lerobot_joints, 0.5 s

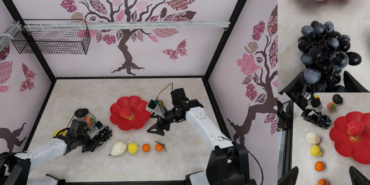R joints 11 81 64 -55 -48 -51, 260 -123 188, 5 77 -63, 95 -23 -20, 91. L joints -20 75 27 -10 15 22, 253 167 29, 39 -41 -82, -72 -69 0, 66. Camera -124 -58 889, 64 -1 -77, -2 -100 0
{"right_j1.pos": 11.5, "right_j2.pos": 81.4, "right_j3.pos": 64.4, "right_j4.pos": -54.6, "right_j5.pos": -48.3, "right_j6.pos": -51.0, "right_grip.pos": 97, "left_j1.pos": -20.0, "left_j2.pos": 75.3, "left_j3.pos": 26.9, "left_j4.pos": -9.8, "left_j5.pos": 15.5, "left_j6.pos": 21.5, "left_grip.pos": 70}

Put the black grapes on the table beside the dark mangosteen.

{"right_j1.pos": 14.4, "right_j2.pos": 87.0, "right_j3.pos": 70.0, "right_j4.pos": -60.3, "right_j5.pos": -52.3, "right_j6.pos": -57.1, "right_grip.pos": 98, "left_j1.pos": -25.7, "left_j2.pos": 62.2, "left_j3.pos": 33.0, "left_j4.pos": -21.3, "left_j5.pos": 12.1, "left_j6.pos": 31.3, "left_grip.pos": 27}
